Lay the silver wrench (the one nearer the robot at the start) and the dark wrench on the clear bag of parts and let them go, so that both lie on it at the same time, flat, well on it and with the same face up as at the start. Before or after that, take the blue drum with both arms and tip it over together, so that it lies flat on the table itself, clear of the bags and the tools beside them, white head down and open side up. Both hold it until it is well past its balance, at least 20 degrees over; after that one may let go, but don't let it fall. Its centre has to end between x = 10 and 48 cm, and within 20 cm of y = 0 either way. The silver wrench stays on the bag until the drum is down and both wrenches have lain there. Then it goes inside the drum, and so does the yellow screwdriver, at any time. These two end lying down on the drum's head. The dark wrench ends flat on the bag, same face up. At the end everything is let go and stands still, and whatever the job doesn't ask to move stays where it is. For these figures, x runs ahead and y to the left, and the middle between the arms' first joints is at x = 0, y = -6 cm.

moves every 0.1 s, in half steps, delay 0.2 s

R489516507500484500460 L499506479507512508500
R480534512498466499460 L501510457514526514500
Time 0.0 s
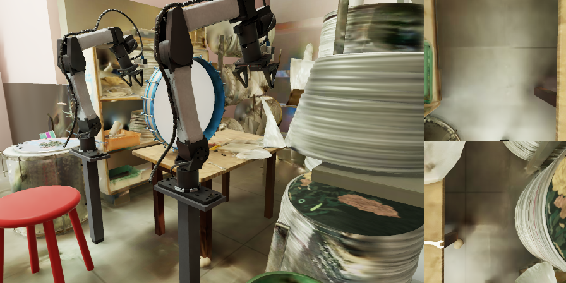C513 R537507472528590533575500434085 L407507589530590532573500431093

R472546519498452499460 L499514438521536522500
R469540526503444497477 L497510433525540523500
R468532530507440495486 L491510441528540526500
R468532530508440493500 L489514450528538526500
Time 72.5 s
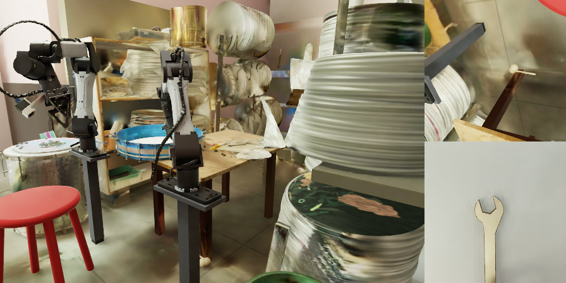C513 R462567546518594530584502445033 L382534466542588479450542576093

R575380509500502516500
R593404506494502523500
R583432496491500524500
R578454493489496527500
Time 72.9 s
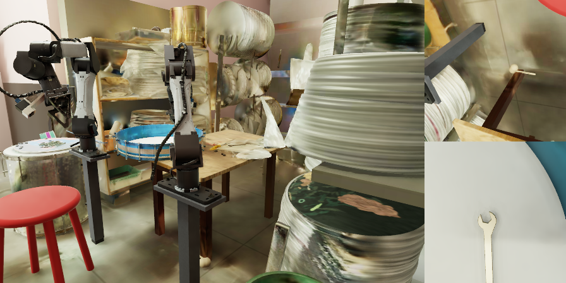C513 R473552548511596527581507441033 L382534466542588479450542576093

R571476496486494530500
R567488497484492529500
R573502502487494526500
R573508502492494522500
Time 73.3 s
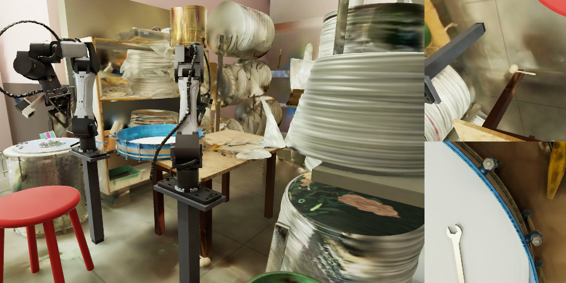C513 R483550547500598519579512439033 L382534466542588479450542576093

R563510505495494519500
R548512511500492513500
R535510518505492507500
R525508517507492503500
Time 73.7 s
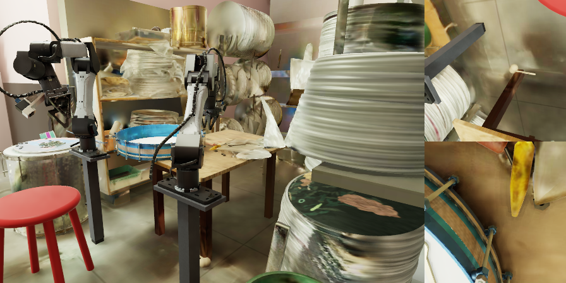C513 R495555546490599511576514437033 L382534466542588479450542576093

R522504523512494502500
R522502523512496502500
R524502525511496499500
R526504521511498499500
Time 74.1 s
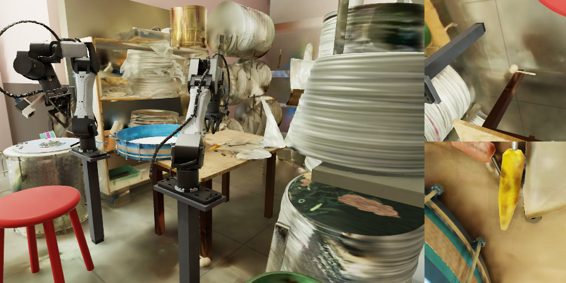C513 R496559547488599509578515439033 L382534466542588479450542576093

R525502523511498499500
R525500523511498499500
R525500523511498499500
R522496520511498499500
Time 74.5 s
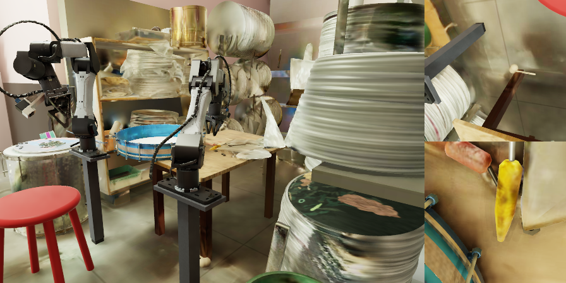C513 R498561547488599509578515439033 L382534466542588479450542576093

R519490521511498499500
R518486519513498497500
R516486518511498499500
R516484518511500499500
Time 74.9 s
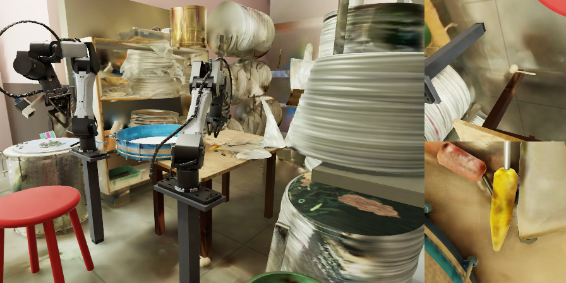C513 R499563548488599509578515439033 L382534466542588479450542576093

R515484517511500499500
R515484517511500499500
R515486517511500499500
R516484515511500499500
R516484515510500498500
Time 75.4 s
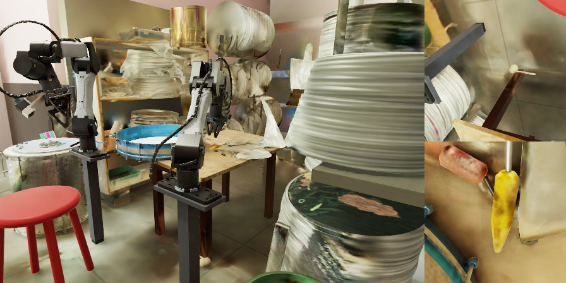C513 R499563548488599510578515439033 L382534466542588479450542576093

R516482515511500499500
R516482515511500499500
R516482515511500499500
R516482515511500499500
R516482515510500498500
R513482513508498499500
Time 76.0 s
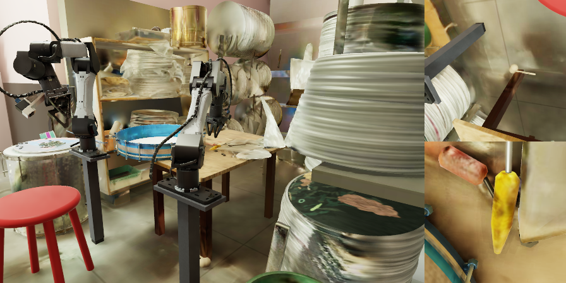C513 R499563548488599510578516439033 L382534466542588479450542576093

R508484512508498499500
R504482511508498499500
R504484511507498498500
R505484509507498498500
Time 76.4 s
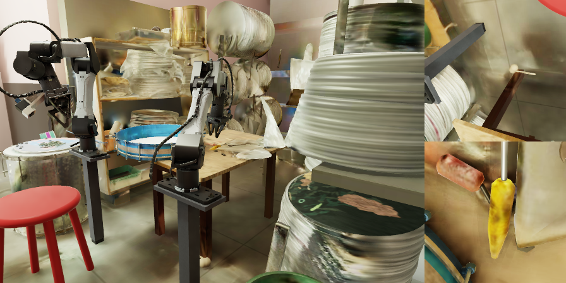C513 R500563549488599511578516439033 L382534466542588479450542576093

R504484508506498499500
R504484508506500499500
R504484508506500499500
R504484508506500499500
R504484508506500499500
R511510522502510494500
R516532534499518489500
R520548539493522487500
R515564523490518490500
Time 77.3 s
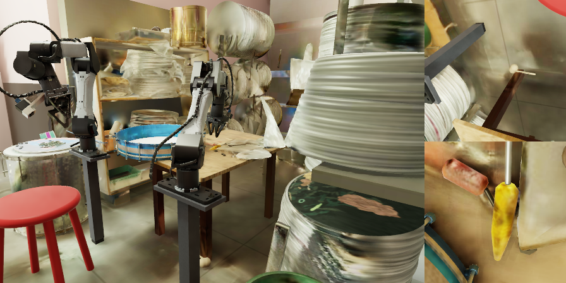C513 R501563552489598514577517438033 L382534466542588479450542576093

R508562506491512492500
R501548496494508495500
R500530503498504496500
R501526506
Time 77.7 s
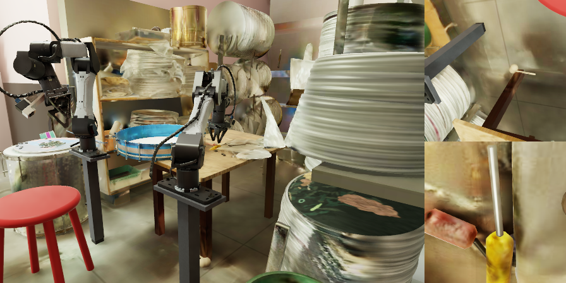C513 R503573554492599510572513432033 L382534466542588479450542576093

R499524507
R497530503
R497530500
R499526502
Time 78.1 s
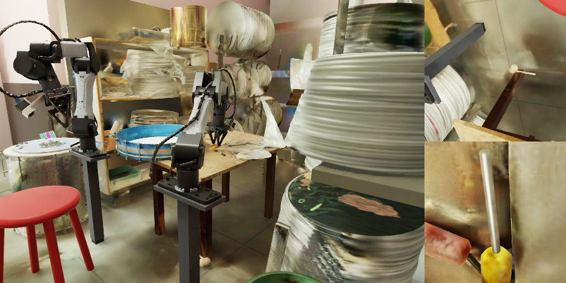C513 R503576554492599510572513432033 L382534466542588479450542576093

R497524503
R497522503
R497518503
R497512503
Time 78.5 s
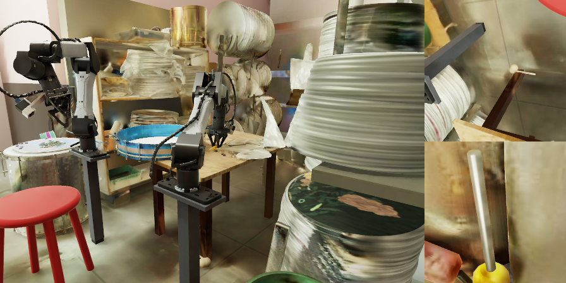C513 R503579554492599510572513432033 L382534466542588479450542576093

R499510502
R497510500
R497510500
R497508500
